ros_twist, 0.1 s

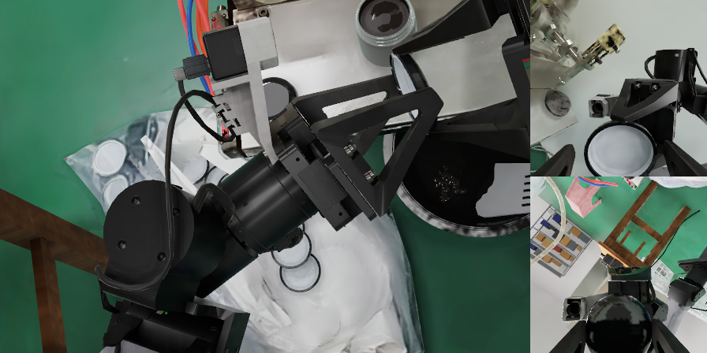R 220 -55 557, 23 88 -41, -80 -7 -60, 59. L 220 -35 555, 31 -95 8, -59 -13 79, 81. Camera 18 -5 1013, 36 15 -92, -24 -94 -25

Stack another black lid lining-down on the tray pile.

right_twist: {linear: {x: 0.002, y: -0.033, z: -0.012}, angular: {x: -0.31, y: -0.21, z: 0.11}}
right_gripper: {position: 0.052}
left_twist: {linear: {x: -0.014, y: 0.097, z: -0.014}, angular: {x: 0.07, y: 0.08, z: -0.01}}
left_gripper: {position: 0.082}
